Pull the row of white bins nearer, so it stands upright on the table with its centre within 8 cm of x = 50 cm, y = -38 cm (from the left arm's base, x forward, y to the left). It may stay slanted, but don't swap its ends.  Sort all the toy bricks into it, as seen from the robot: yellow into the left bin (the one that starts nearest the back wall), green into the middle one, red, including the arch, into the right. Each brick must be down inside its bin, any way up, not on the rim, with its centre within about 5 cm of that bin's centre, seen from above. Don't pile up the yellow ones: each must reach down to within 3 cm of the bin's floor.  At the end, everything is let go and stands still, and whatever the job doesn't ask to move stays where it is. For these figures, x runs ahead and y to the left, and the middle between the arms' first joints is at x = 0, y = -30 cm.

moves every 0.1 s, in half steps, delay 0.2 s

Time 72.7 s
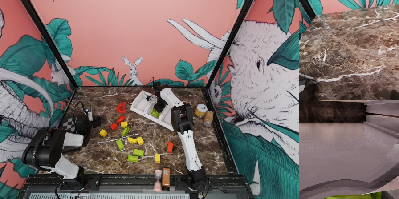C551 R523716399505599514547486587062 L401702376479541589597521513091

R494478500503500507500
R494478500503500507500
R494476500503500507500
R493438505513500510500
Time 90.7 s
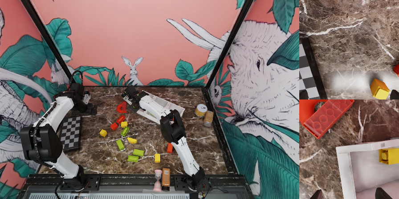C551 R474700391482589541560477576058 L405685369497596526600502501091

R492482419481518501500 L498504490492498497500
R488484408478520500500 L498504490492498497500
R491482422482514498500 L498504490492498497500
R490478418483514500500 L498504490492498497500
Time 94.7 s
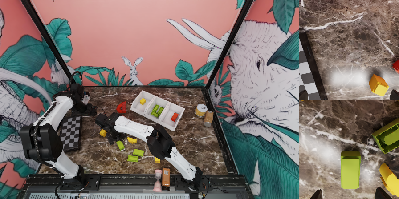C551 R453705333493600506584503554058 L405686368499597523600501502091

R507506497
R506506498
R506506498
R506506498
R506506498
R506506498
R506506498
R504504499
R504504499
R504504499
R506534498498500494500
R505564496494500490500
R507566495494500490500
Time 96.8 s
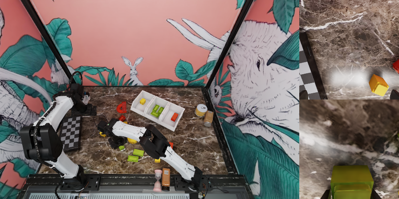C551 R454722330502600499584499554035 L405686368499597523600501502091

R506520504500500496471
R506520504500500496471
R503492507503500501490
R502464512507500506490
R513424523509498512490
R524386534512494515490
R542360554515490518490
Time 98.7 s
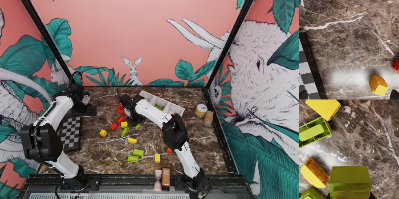C551 R482697358495600507573499569031 L405686368499597523600501502091

R567454573513478501490
R569462572511480500490
R569468572510480498490
R566478571507480497490
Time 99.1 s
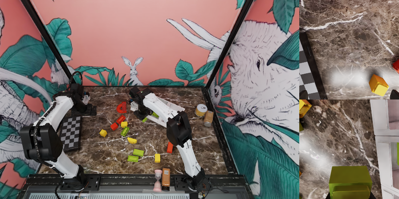C551 R493693369494599509567497574031 L405686368499597523600501502091

R568498570504478494490
R567512568502478493490
R568516566500480494490
R560524561500482494490
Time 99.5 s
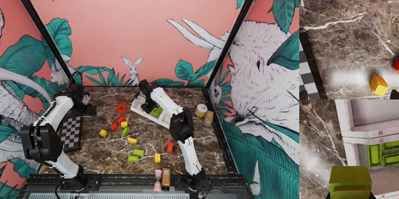C551 R502692380495599511562494578031 L405686368499597523600501502091

R550528551500482496490
R539530541499484496490
R531528535499486498490
R522514530502490499490
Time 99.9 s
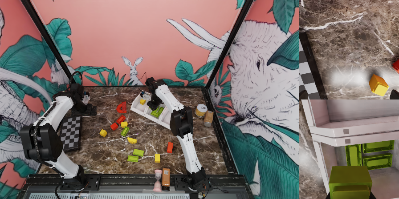C551 R511699388497600509557495582031 L405686368499597523600501502091

R515512522502492499490
R507508519503492501490
R503510518503494501490
R503512518503494501490
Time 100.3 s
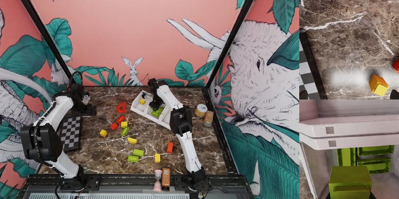C551 R513703390498600507553495584031 L405686368499597523600501502091

R503510520503496501490
R503508520504496500490
R503508520505496502490
R505504518505496502490
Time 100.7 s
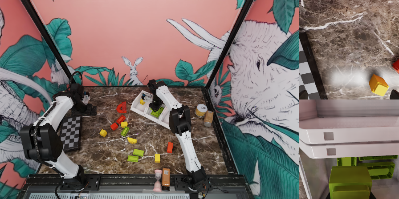C551 R513706390499600505551496586031 L405686368499597523600501502091

R505502518
R505502513
R507502512
R507500512
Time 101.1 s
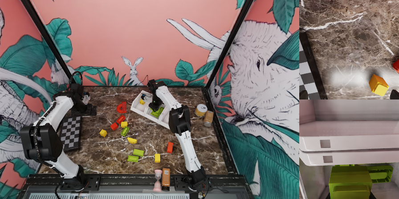C551 R512707391498600506550496586031 L405686368499597523600501502091

R507498512
R507496512
R507498512
R506498510
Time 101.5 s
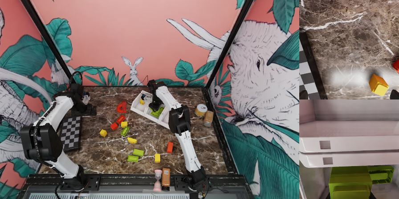C551 R512707391498600506550496587031 L405686368499597523600501502091

R504498509
R502498506
R500498506
R502498506
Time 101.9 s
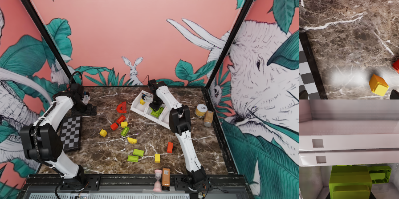C551 R513707392498600507550495587031 L405686368499597523600501502091

R501498504
R501496504
R501498504
R501496504
R501496504
R501498504
R501498504
R501496504
R501496504
R501496504
R501498504
R501496504
R501496504
R498518494496498500490
R494542485492498497490
R492556479488496496490
R492566475485496495490
R495558481487498494490
R491546482490496495490
R491528487495496498517
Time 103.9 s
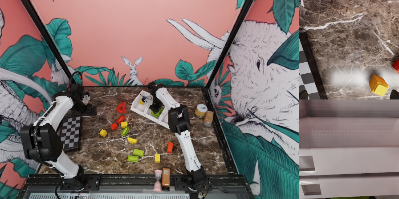C551 R513714391500600502549498587031 L405686368499597523600501502091

R491514488497498499517
R492508490497498499515
R495504487
R495504487
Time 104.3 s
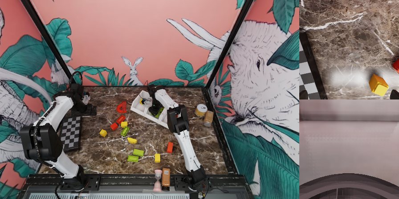C551 R513718391501600500549499587046 L405686368499597523600501502091

R495504487
R496468495505498502510
R496430501513500506510
R498408507518500508505
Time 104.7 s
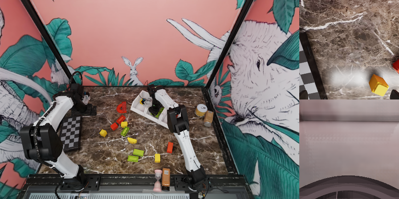C551 R513718391501600500549499587048 L405686368499597523600501502091

R502388510523502508500
R509364501523500510500
R516356487521498509500
R528378457516494509500
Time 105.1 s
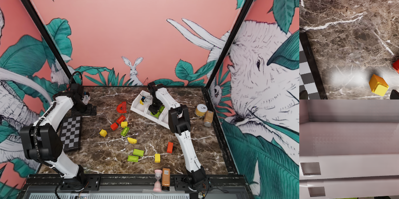C551 R512710392498600506549495587055 L405686368499597523600501502091

R538404432511492506500
R538428425507492508500
R528448433511490511500
R524464435513488512500
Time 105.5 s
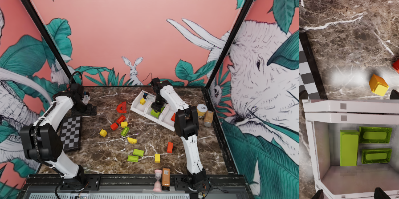C551 R517695384496599511547492588055 L405686368499597523600501502091

R525476430513486512500
R523478431515486511532
R520478434518486514532
R518482435518486512517
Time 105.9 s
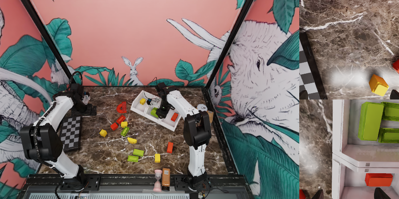C551 R523693371493599511543493590063 L405686368499597523600501502091

R518488435518486512500
R518494435518486512500
R519498433516486513500
R519500433516486513500
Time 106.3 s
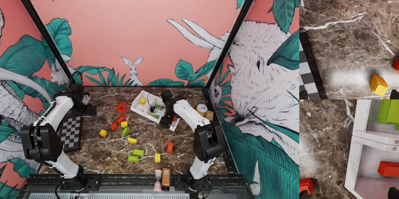C551 R528694356489598514536491593087 L405686368499597523600501502091

R517502433516486513500
R515506434516486513500
R515512432515486511500
R512514437513486510500
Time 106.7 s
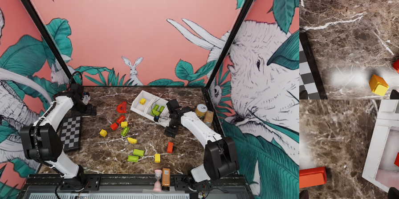C551 R532697343484597517531488594087 L405686368499597523600501502091

R510514447513488510500
R508512458510490509500
R501504476509494507500
R498508484505494507500
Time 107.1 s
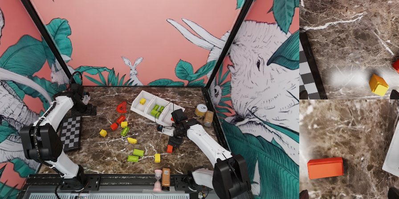C551 R535700334481596519527486595087 L405686368499597523600501502091

R497512486504496505500
R498516484502496506500
R498514484
R498508488502498506500
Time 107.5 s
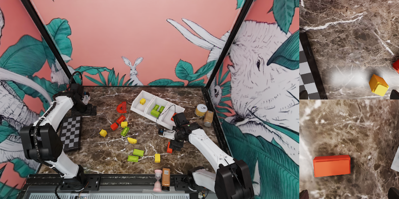C551 R536702331480596519525486596087 L405686368499597523600501502091

R498508488
R498508488
R499512487501498504500
R496506491
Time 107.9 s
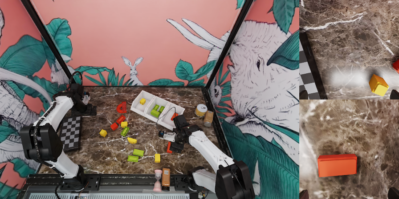C551 R537704329480596518524487596087 L405686368499597523600501502091

R496500495504498505500
R495498498504498505500
R495498498504498505500
R495498498504498505500
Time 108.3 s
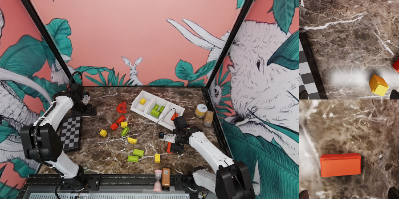C551 R537706328480596517523488596087 L405686368499597523600501502091

R497498497504498505500
R496498495
R496498495
R496498495
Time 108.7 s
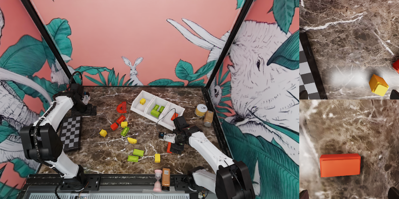C551 R537706328480596517523487597087 L405686368499597523600501502091

R496498495
R496498495
R497496497
R496498501
hold
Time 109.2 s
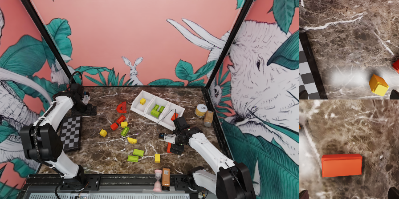C551 R537706327479596518523487597087 L405686368499597523600501502091

hold
hold
hold
R494530500490500497500
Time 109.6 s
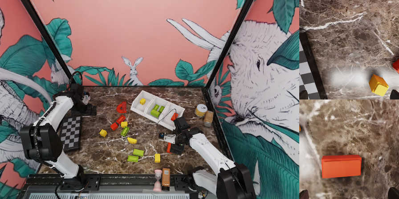C551 R536705327478596519523486596087 L405686368499597523600501502091

R487558501483500494500
R484578498477500492500
R484576498481500490500
R486558503489502494500
R490546506493502494500
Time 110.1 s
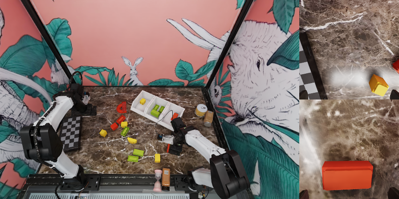C551 R536715326481598508521496598087 L405686368499597523600501502091

R496528506496504495460
R497514503499502496460
R498506501500502496460
R499504498499502496460
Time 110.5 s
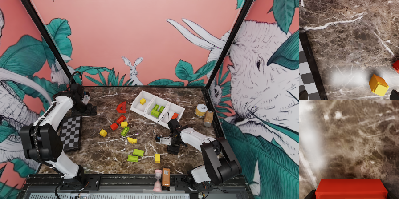C551 R534721327483598504521500598065 L405686368499597523600501502091

R499504498499502496460
R499504498499502496460
R502478512504504499490
R503452525506506500490
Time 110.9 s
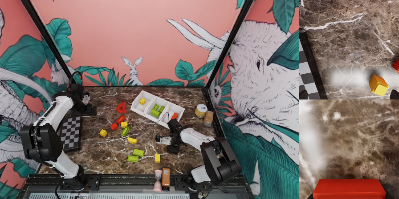C551 R534721327483598504522500598063 L405686368499597523600501502091

R508422555510510498490
R509398580514512497490
R518398596515516494490
R522410596512516493490
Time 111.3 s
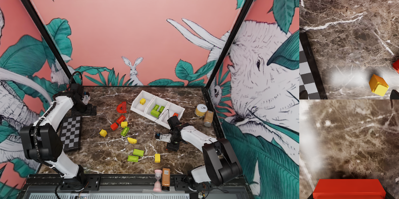C551 R533715332481598508523497597063 L405686368499597523600501502091

R523436581506516493490
R524454572503514492490
R521460565506514493490
R519460572509514495490
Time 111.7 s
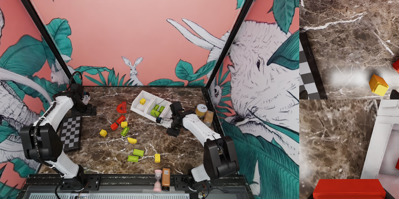C551 R534700351482596520532486594063 L405686368499597523600501502091

R518460579509516495490
R517460583511516496490
R518466585511516496490
R518470585512516498490
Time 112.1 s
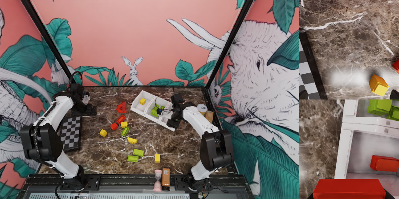C551 R535695362484595525536482592063 L405686368499597523600501502091

R517472588512516498490
R517482588512516498490
R515490584510514498490
R514496576510512498490
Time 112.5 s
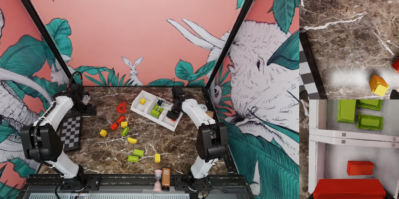C551 R536691375485594532541477588063 L405686368499597523600501502091

R513496568510512498490
R512494553510510498490
R510498543510508498490
R510504537508508499490
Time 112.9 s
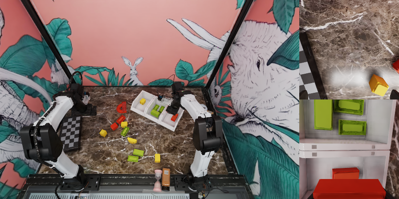C551 R537692385487593534545475586063 L405686368499597523600501502091

R509508533507508497490
R508510531506508498490
R509510529506508498490
R509508529506508498490
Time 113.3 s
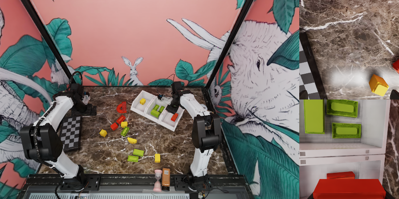C551 R537694387487592536546474585063 L405686368499597523600501502091

R509510529506508498490
R508508527506508498490
R509504522506506498490
R509498518506506498490
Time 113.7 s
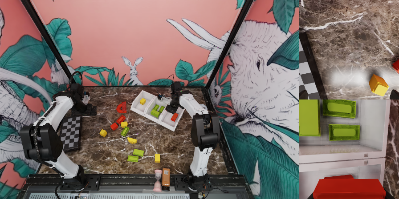C551 R537696389487592536547473584063 L405686368499597523600501502091

R510496515506506498490
R509498513504506499490
R509498513503506497490
R511498513503506497490
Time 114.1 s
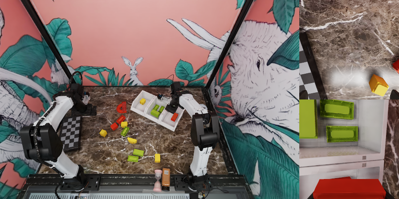C551 R537696390487592537547473584063 L405686368499597523600501502091

R511498513503506497490
R509498512503504497490
R509498512503504497490
R509498512
R509498512
R509498512
R509498512
R506498510
R504496509
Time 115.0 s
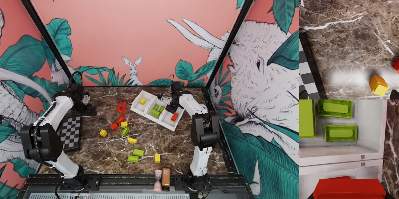C551 R538697390488592538547472584062 L405686368499597523600501502091

R501494508
R501494508
R501494508
R501494508
R500494506
R501496504
